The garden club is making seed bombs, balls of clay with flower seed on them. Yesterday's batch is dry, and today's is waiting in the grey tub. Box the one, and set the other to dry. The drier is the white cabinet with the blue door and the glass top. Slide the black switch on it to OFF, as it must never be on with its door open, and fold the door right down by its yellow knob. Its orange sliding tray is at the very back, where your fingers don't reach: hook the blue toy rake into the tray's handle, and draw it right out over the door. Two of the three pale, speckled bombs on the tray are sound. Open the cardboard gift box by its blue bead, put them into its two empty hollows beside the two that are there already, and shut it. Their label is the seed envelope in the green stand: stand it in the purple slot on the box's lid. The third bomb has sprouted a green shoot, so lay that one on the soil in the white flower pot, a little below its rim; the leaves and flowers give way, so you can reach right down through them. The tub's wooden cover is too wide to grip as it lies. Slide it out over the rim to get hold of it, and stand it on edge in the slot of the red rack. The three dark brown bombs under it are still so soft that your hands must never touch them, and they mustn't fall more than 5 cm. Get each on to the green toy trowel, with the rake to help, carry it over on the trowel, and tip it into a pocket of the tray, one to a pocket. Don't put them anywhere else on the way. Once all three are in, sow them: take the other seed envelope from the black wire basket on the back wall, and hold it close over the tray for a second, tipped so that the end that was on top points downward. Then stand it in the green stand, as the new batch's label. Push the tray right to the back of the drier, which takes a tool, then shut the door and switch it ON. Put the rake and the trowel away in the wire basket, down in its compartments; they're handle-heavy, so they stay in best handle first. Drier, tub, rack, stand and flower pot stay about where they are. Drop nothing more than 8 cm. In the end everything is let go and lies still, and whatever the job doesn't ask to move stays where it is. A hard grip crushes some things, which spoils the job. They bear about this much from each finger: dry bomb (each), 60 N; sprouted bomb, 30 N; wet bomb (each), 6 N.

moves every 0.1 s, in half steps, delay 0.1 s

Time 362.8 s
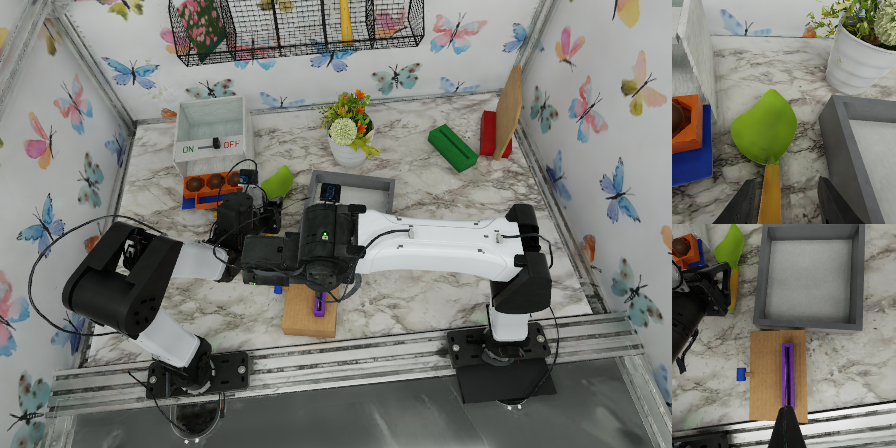C560 R492660329495585553599511491000 L459697383523545586597485482044

R499496512511500493500
R501496512511500493500
R507492513511500495500
R513490513511500495500
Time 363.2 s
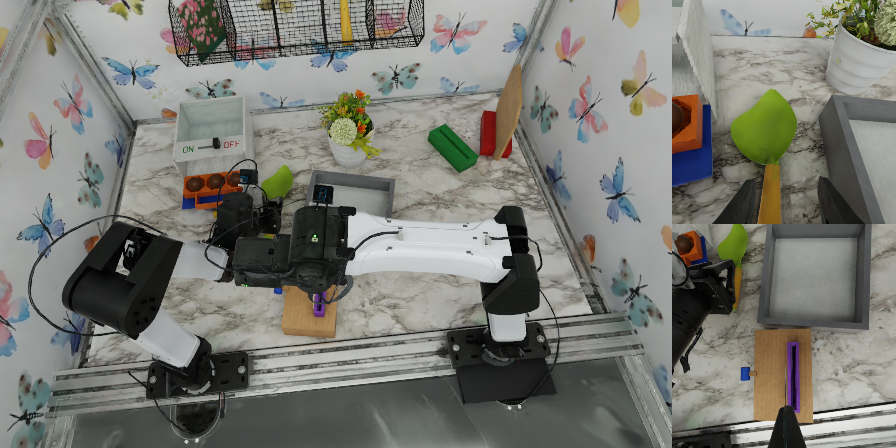C560 R489661329495585553599511491000 L459697383523545586597485482044

R515488513511500495500
R515488513511500495500
R515488513511500495500
R515488513511502495500
R515488513511502495500
R513490511510500497500
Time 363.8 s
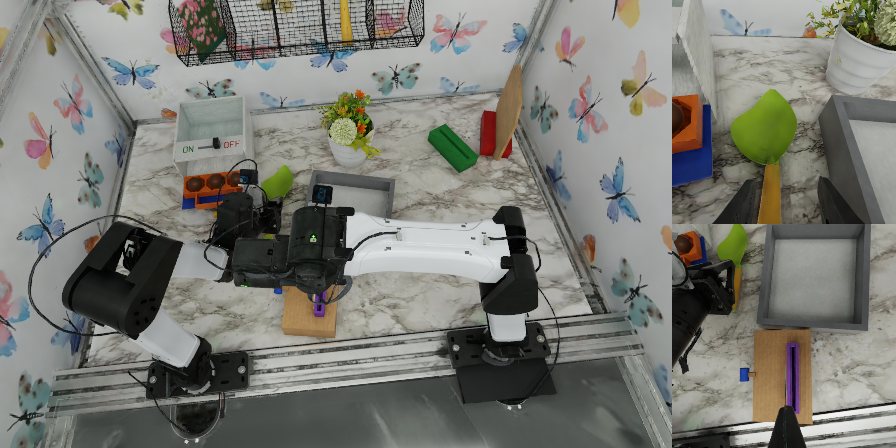C560 R490661329496585553599510492000 L459697383523545586597485482044

R511492511508500497500
R509492511508502497500
R511492511508502497500
R509492511508502499500
R509492511508502499500
R509494509508502499500
R509494509508502499500
R509494509506502499500
R509494511506502499500
R509494511506502499500
R509494511506502499500
R509494511506502499500
R509494511506502499500
R509494509506502499500
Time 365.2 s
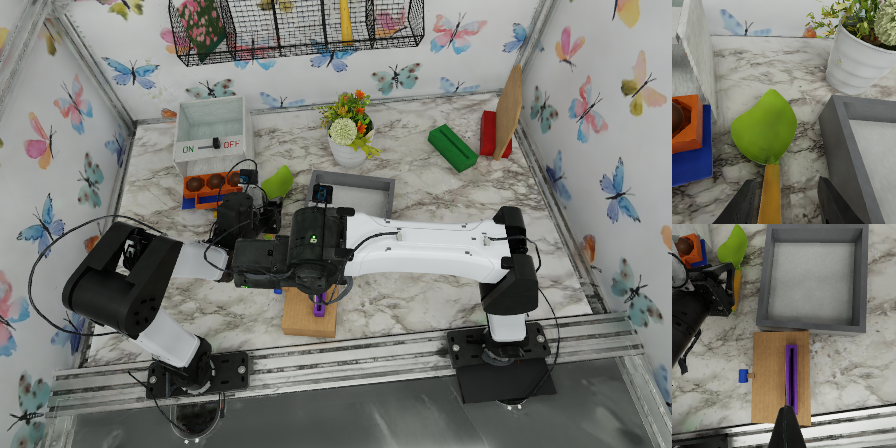C560 R490660329496584554599509492000 L459697383523545586597485482044

R509494507
R508496505
R508498505
R508498503
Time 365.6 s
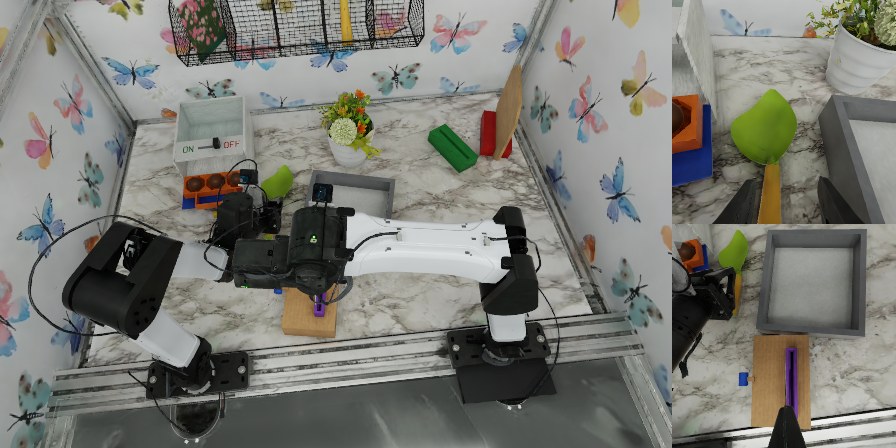C560 R490660330497583556599509492000 L459697383523545586597485482044

R508498503
R506504503502500496500
R504508504
R504512504
R503518506501500494500
R503520506501498492500
R501516506501498494500
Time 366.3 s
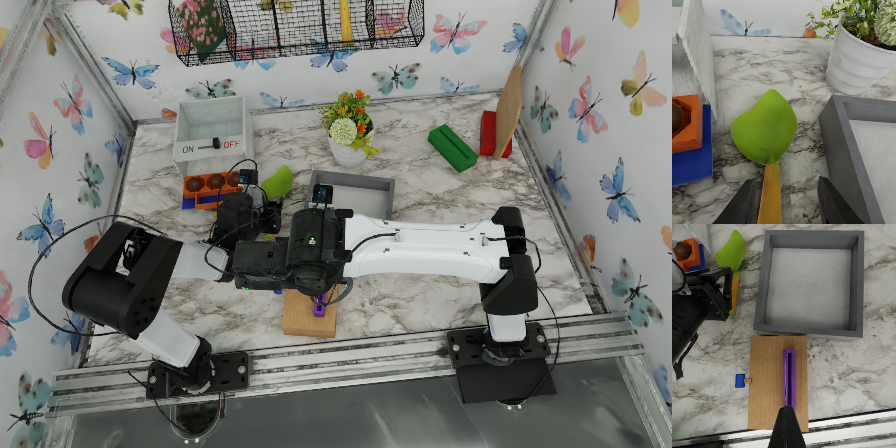C560 R491661330498583556599508492000 L459697383523545586597485482044

R499514506
R499512506
R499510506
R499510506
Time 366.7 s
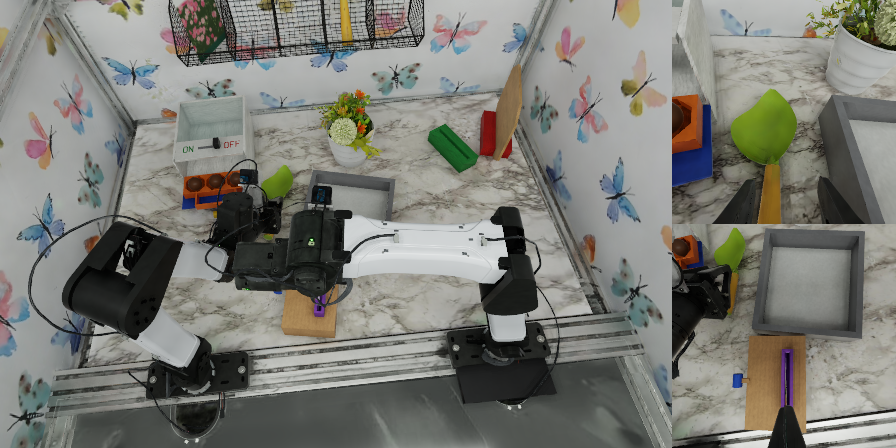C560 R491661330498583556600507493000 L459697383523545586597485482044

R499510506
R499510506
R499510506
R499510506
R499510506
R500508504
R500506502
R500504502
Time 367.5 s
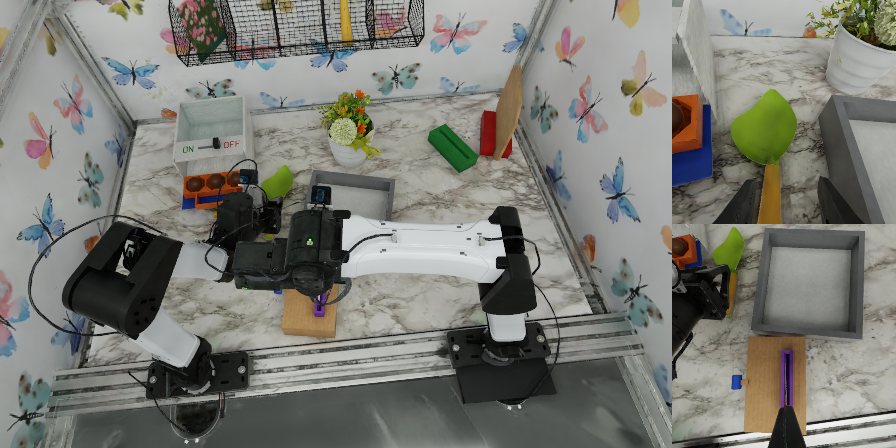C560 R491662331499583556600506493000 L459697383523545586597485482044

hold
R498508502
R494512503500500502500
R494514503
R496514504
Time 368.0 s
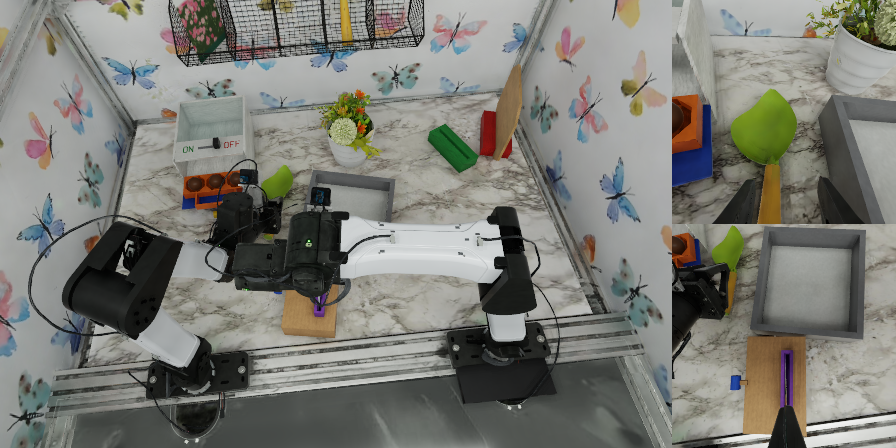C560 R490664331499583556600506493000 L459697383523545586597485482044

R496514502
R498512502
R498512500
R498510500
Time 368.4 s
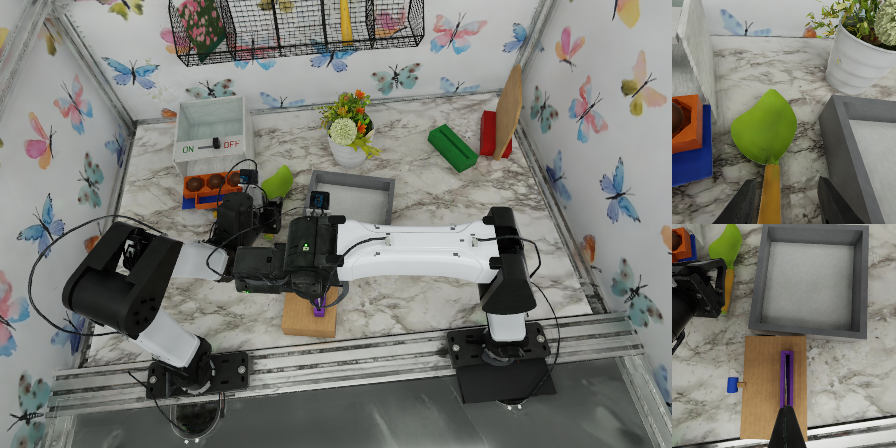C560 R490667331500583556600505493000 L459697383523545586597485482044

R498508500
R498508500
R498508500501502506500
R500506500501502506500
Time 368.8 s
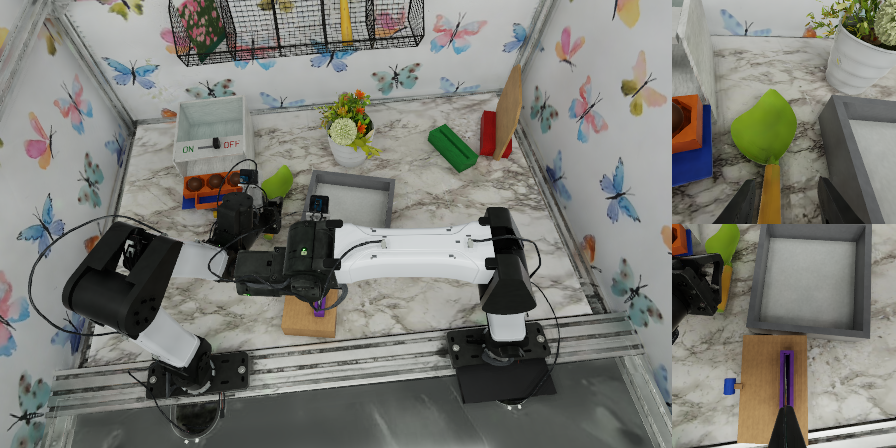C560 R490670331500583556600504493000 L459697383523545586597485482044

R502504500
R504502500500500504500
R506500501
R506494499
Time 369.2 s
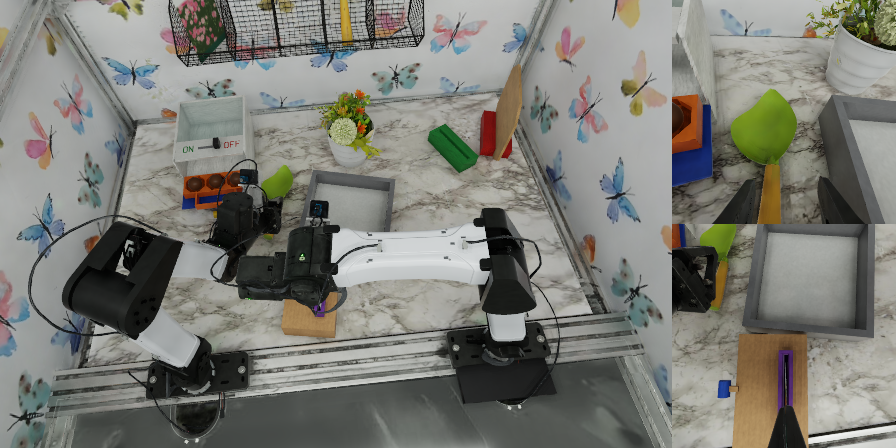C560 R490673331501583556600503493000 L459697383523545586597485482044

R506490499
R506490501
R504490498
R504490498
R504490498
R506490499
R506490499
R504490500
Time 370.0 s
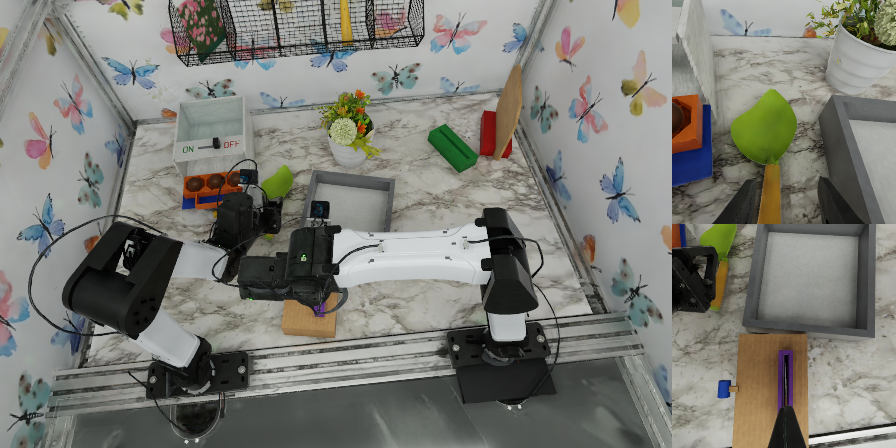C560 R490673331500583557600504493000 L459697383523545586597485482044

R504490500
R504490498
R504490498
R504490500
R504490498
R504490498
R504490500
R504490500
R504490500
R504490498
R504490498
R504490500
R504490500
R504490498
R504490498
R504490498
R504490498500502502540 L500500500500500500491
R504490500500502502540 L500500500500500500491
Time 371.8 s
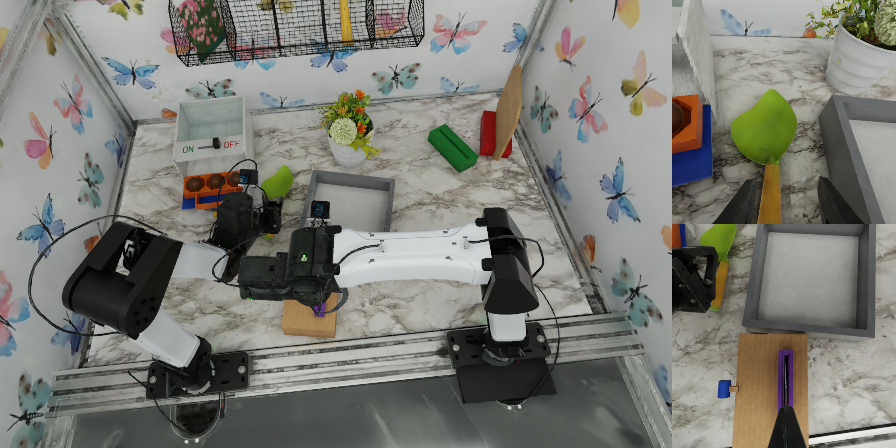C560 R490673331500583557600504493007 L459697383523545586597485482043

R504492500500502502525 L500500500500500500495
R504492498
R504492498
R504490498
R504492500
R504490498
R504492498
R504490500
R516466483500502500500 L487464509506498505500
R527442466500504498500 L472430517511498509500
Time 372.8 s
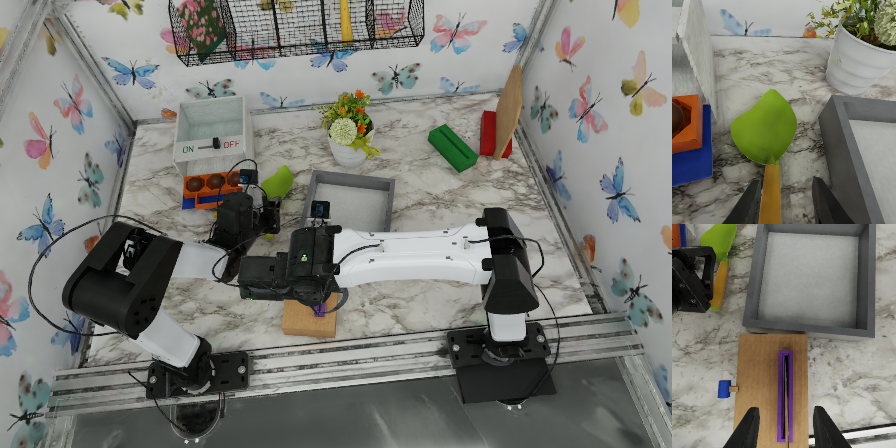C560 R491673331501583556600504493039 L459697383523545586597485482037

R524414460504498502500 L465386529521496508500
R518400457507490509500 L460358538529494507500
R543404488517474510500 L464358539532494505500
R569408518525462510500 L464368537529494507500
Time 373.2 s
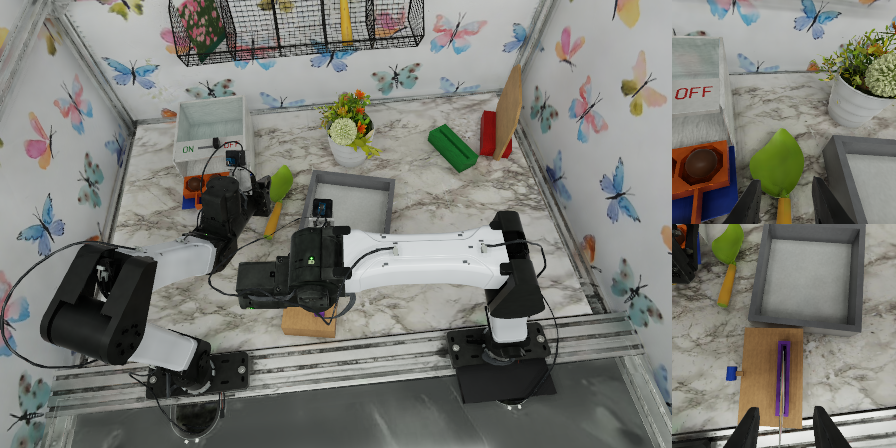C560 R492663326497582558600506497039 L454680389519534592598488484037

R582424548531452511500 L464372543529494507500
R568436563535446513500 L462366547531494507500
R546458569535444513500 L461364557534494505500
R526472565535444511500 L460366561534494505500
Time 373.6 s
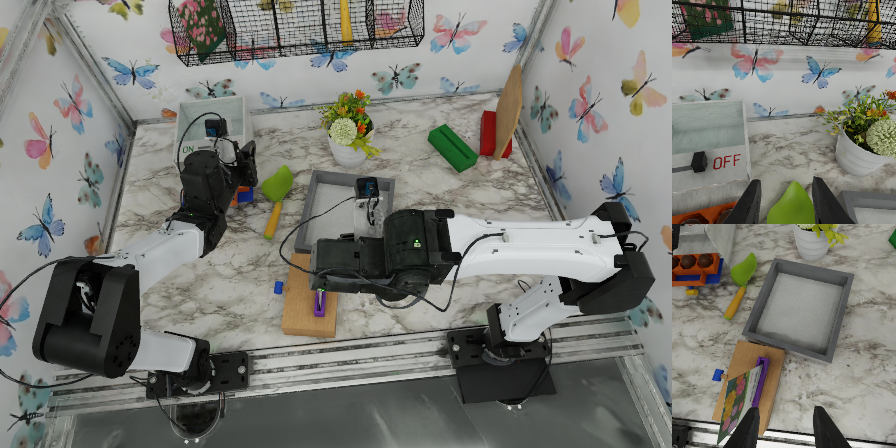C560 R510653332480574565598510519039 L448659397514518597599492487037

R513476557535440511500 L459376571533494507500
R507472553533436513500 L461388579531494507500
R506470547531434517500 L458398586531494507500
R504468543532434519500 L458398588532494505500
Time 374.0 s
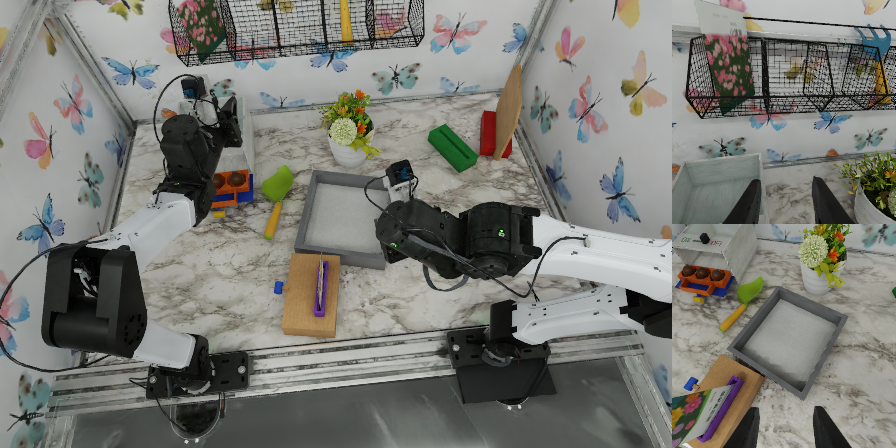C560 R521653344464563569591507541039 L441641409509502600599495491037

R499470534528438519500 L457398590534492505500
R493470528526440519500 L457400592534492505500
R486466523526442519500 L457402592531492507500
R484466519526444519500 L455404592529492507500
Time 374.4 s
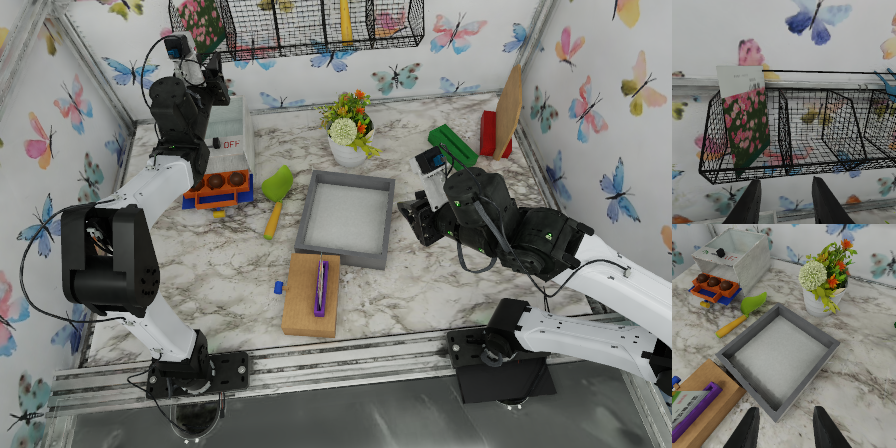C560 R531653353450554568583506556039 L434627425505488599600497495037

R484464517526446519500 L468432559522494506500
R486460517528446519500 L483462527514498503500
R488458517530446519500 L496490504506500505500
R489456515533446517500 L498494502
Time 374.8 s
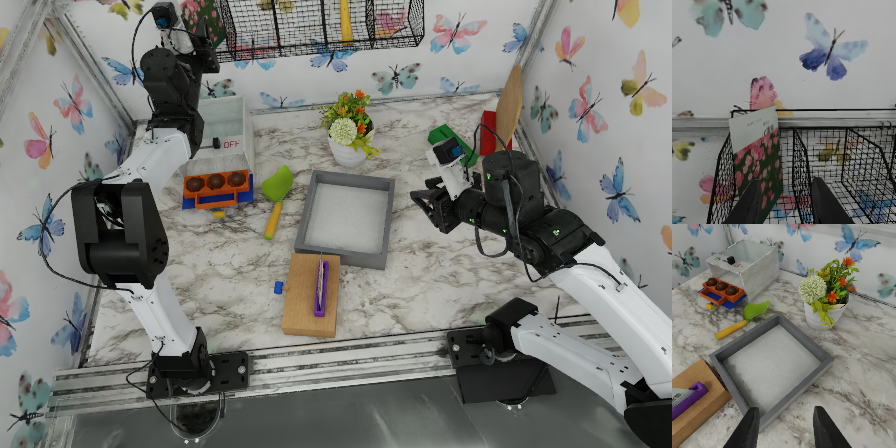C560 R537653360440548565575505566039 L430617435502478597600498498037

R504464526527458515500 L498494502
R520476542521472512500 L498496502
R509482529515478511500 L496496502
R489478509515478509500 L496496502
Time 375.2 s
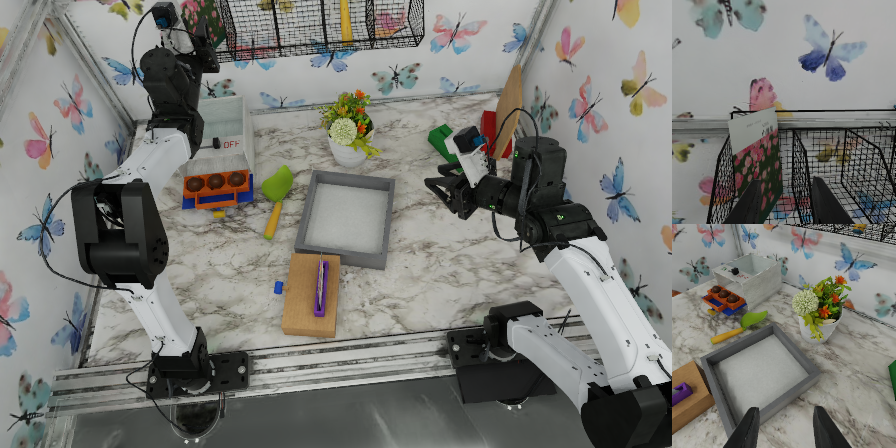C560 R544653367434542563570503571039 L430617435502477597600498498037

R473474491515476509500 L498496502
R475468492515480507500 L496496502
R478470494513484507500 L496496502
R480474496511486507500 L496496502
